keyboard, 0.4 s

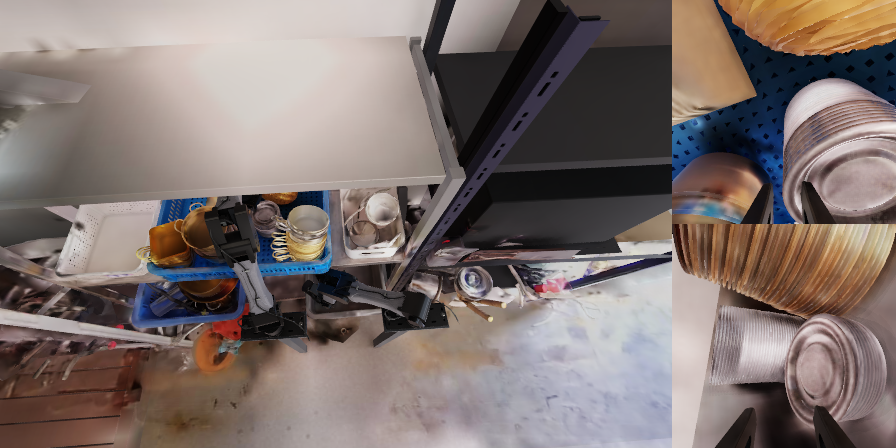R -39 1364 465, 13 33 93, 29 89 -36, 40. L -297 885 519, 0 100 -1, 96 0 -28, 20. Camera 1003, 0 89 46, 100 0 0

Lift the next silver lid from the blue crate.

R> z51 L> x20
